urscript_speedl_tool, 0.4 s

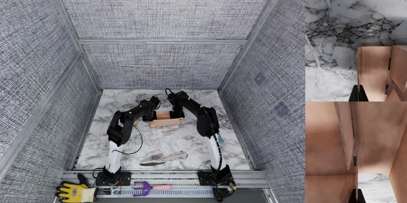R 172 840 486, -1 98 -21, 100 1 3, 1. L -24 844 512, 1 98 21, 99 -3 10, 2. Camera 881, 0 77 64, 100 0 0

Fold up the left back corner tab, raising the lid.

speedl(in_tool([0.005, -0.001, 0.000, 0.01, 0.02, 0.00]), a=5) # right
rq_move(179) # right
speedl(in_tool([-0.001, 0.001, 0.000, -0.01, 0.00, -0.01]), a=5) # left
rq_move(255) # left
